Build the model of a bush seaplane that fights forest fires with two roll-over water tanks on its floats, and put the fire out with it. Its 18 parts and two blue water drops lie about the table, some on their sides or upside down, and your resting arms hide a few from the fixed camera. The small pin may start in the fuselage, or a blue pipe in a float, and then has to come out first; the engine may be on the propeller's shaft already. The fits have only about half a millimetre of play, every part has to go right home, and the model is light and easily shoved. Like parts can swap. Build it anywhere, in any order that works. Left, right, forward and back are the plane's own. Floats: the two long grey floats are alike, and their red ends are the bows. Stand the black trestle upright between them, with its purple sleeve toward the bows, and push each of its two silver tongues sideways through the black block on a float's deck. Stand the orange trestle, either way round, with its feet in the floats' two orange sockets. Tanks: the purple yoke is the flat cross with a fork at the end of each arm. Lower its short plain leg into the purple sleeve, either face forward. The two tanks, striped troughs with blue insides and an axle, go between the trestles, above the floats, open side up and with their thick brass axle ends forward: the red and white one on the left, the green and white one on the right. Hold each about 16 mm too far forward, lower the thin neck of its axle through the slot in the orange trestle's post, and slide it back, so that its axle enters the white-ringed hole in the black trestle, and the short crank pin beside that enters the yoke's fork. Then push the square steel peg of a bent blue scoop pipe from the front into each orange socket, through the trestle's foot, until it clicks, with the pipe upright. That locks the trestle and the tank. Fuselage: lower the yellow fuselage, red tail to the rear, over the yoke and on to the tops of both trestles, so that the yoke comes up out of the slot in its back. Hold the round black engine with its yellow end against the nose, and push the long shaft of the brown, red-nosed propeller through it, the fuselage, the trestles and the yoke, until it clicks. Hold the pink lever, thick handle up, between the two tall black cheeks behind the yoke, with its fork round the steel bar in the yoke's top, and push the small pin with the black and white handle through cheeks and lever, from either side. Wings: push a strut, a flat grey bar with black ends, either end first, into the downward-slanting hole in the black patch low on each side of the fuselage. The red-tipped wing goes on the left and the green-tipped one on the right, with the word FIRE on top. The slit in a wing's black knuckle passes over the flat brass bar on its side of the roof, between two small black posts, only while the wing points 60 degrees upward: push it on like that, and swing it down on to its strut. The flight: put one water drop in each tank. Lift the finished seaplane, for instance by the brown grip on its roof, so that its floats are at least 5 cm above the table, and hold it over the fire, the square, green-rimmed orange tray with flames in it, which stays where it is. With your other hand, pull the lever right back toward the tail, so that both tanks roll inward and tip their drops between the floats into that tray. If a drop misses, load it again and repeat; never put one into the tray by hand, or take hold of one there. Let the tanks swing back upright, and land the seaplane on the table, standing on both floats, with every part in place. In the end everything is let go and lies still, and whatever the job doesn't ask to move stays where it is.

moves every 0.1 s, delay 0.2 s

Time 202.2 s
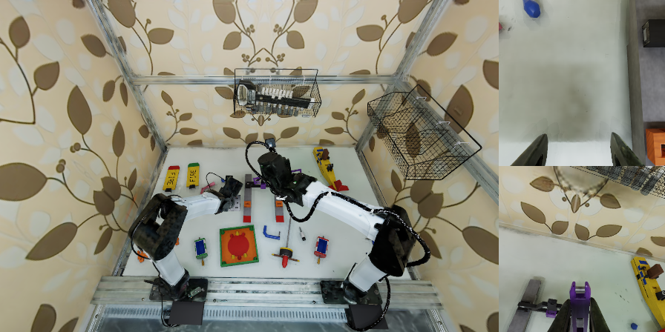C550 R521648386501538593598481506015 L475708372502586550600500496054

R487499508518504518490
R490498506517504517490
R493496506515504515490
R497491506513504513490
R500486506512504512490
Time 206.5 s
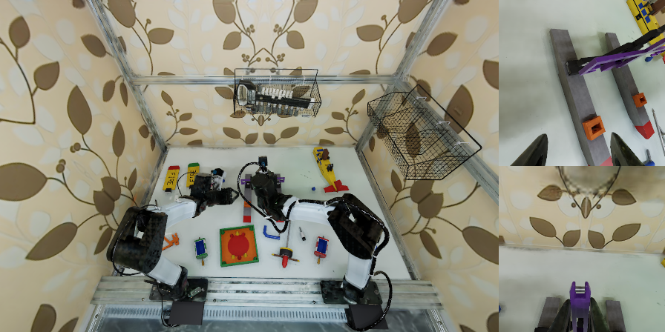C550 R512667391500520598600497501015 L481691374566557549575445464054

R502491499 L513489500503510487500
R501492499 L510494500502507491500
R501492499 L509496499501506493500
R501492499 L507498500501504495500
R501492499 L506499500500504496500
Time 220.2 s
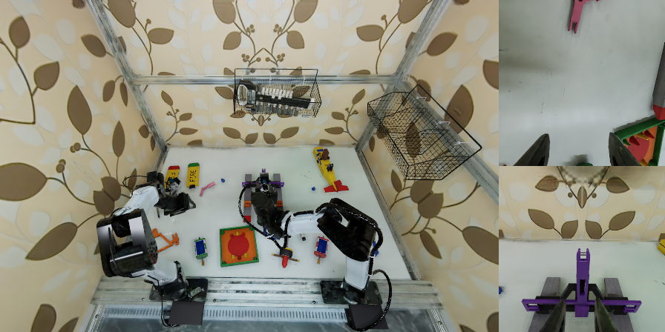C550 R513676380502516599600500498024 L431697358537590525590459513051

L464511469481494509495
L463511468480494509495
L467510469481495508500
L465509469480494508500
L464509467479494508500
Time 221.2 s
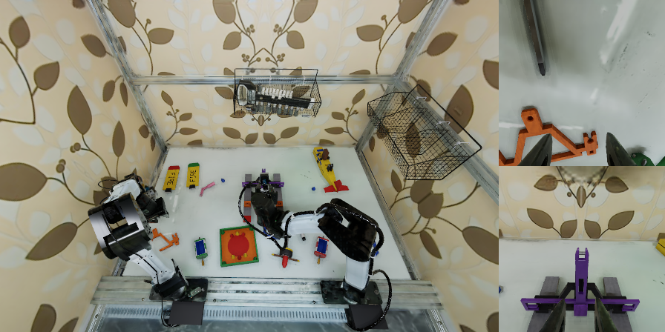C550 R513677380503517599600499497024 L402703350514599502591486539046

L486507475486497503500
L490508476488497502500
L492508478489497501500
L493508480490497500500
L494508482490498500500
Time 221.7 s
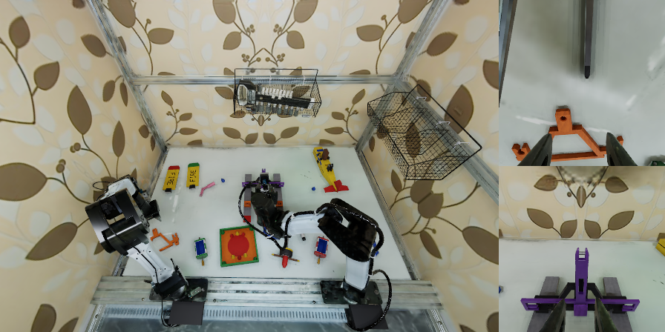C550 R513677380503517599600499497024 L394706346508599493590496544046

L495505484491498500500
L498506485492499500500
L500506485493499499500
L502508484493498499500
L503507483493498498500
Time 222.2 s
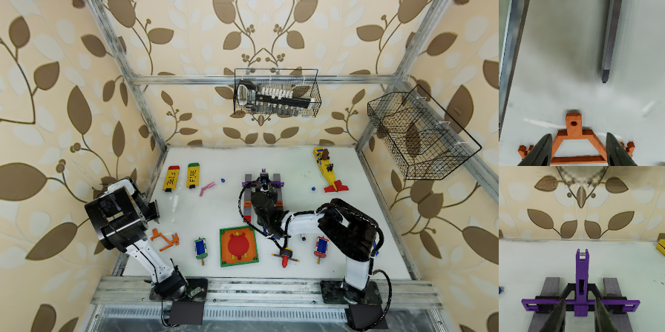C550 R513676380503517599600499497024 L392708345507599490589498545046

L504506483493499498500
L505505481492499498500
L506505481492499497500
L506505480492499497500
L506505480492499497500
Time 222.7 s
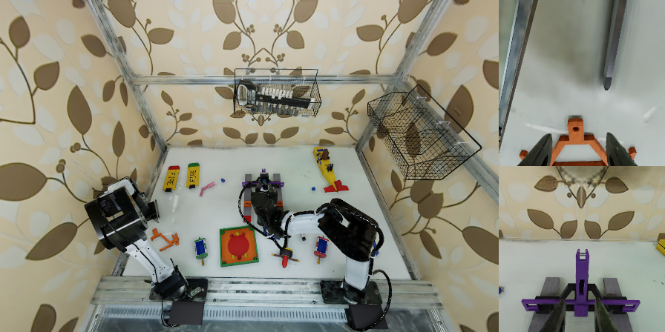C550 R513676380503517599600499497024 L391708346506600492589499545046

L506505480492499497500
L506505480492499497500
L506505480492499497500
L506504482492499497500
L506503487493500498500
L504501492496500499500
L503500495
L503500496
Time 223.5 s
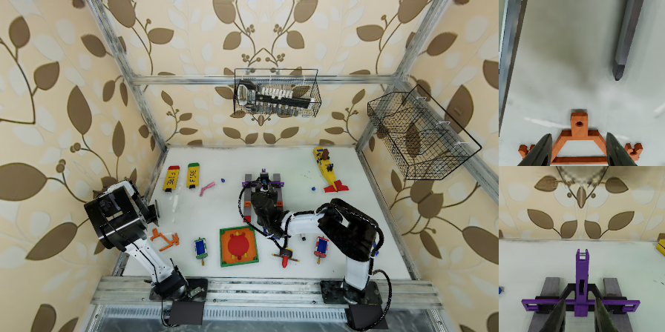C550 R513676380503517599600499497024 L392710343507599487589500546046

L503499496
L503499496
L503499497
L503499497
L503499497
L503499497
L503499497
L503499497
L502499497
L502498498
L501498499
hold
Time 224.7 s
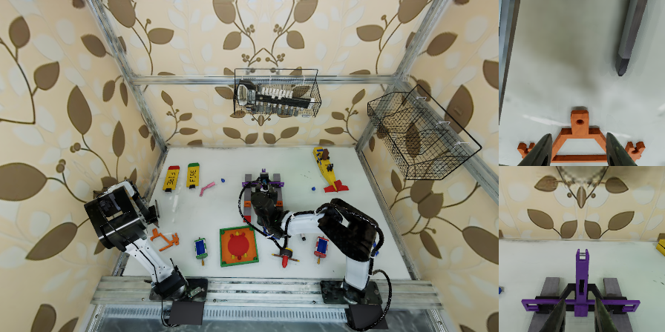C550 R513676380503517599600499497024 L392710341508599485589500546046

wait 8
L500501501
L499503501
L500508501501499500500
L499510501
L499511502
L499512503
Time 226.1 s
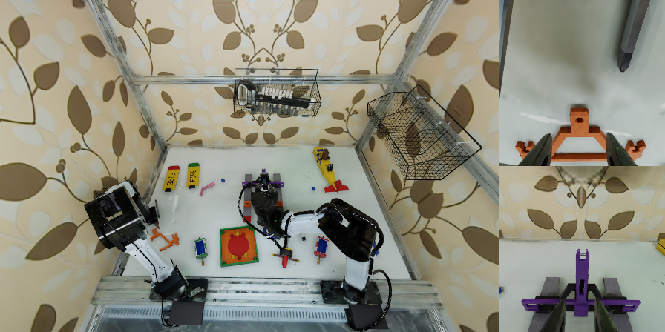C550 R513676380503517599600499497024 L393711340509598484588500547046

L499513503
L499513502
L499512502
L499511502
L499510502
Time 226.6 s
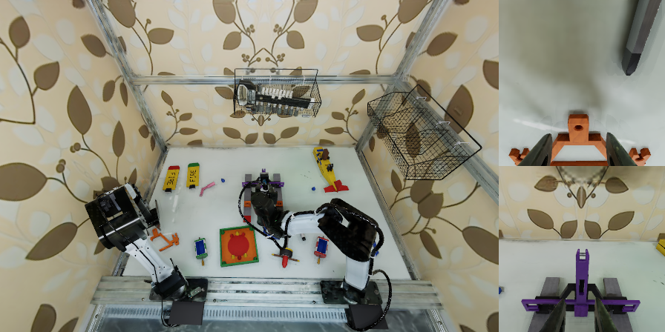C550 R513676380503517599600499497024 L394713340508598484588500547046

L499508502
L499507502
L499507502
L499507502
L499507501
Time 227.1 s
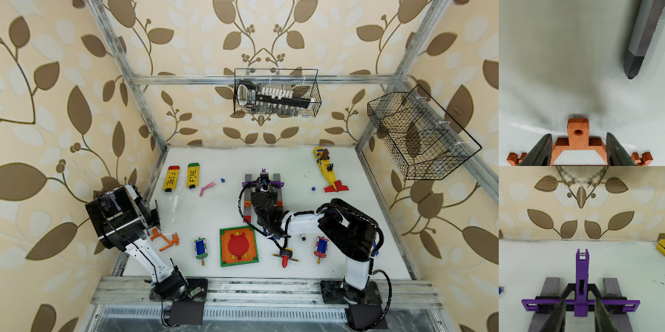C550 R513676380503517599600499497024 L393714340508599485588500547046

L499507501
L499507501
L499507501
L499507501
L499506501
L500505501
L500504501
L500504501
L500504501
L500504501
L500504501
L500504501
L500504501
L500503501
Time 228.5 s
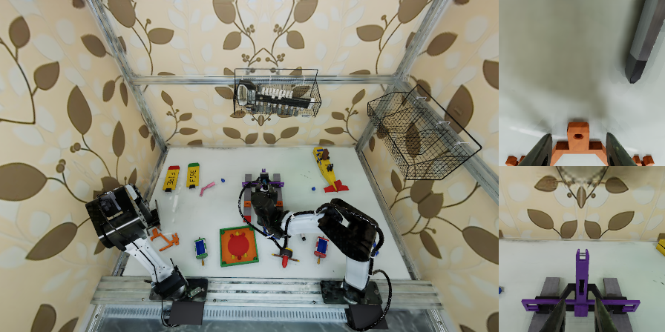C550 R513676380503517599600499497024 L393715340508599485588500547046

hold
hold
hold
L499501501500500500460
L499501500500500500460
L501501501500500499475
